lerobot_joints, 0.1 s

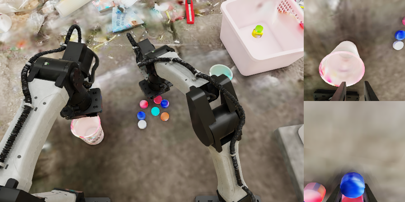R joints 29 129 100 -57 0 -1, 389 -14 17, 6 3 -100, 50 -87 0, 28. L joints -11 84 77 -79 0 -18, 254 179 174, 7 -2 -100, 12 -99 2, 24. Camera -6 6 817, 41 -1 -91, -1 -100 0
{"right_j1.pos": 29.3, "right_j2.pos": 129.0, "right_j3.pos": 99.5, "right_j4.pos": -56.7, "right_j5.pos": 0.1, "right_j6.pos": -0.9, "right_grip.pos": 30, "left_j1.pos": -11.4, "left_j2.pos": 83.7, "left_j3.pos": 76.6, "left_j4.pos": -78.6, "left_j5.pos": -0.1, "left_j6.pos": -18.0, "left_grip.pos": 26}

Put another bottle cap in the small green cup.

{"right_j1.pos": 23.9, "right_j2.pos": 121.4, "right_j3.pos": 105.2, "right_j4.pos": -70.7, "right_j5.pos": -0.1, "right_j6.pos": -8.2, "right_grip.pos": 19, "left_j1.pos": -24.0, "left_j2.pos": 93.5, "left_j3.pos": 85.3, "left_j4.pos": -80.1, "left_j5.pos": 0.0, "left_j6.pos": -41.0, "left_grip.pos": 38}
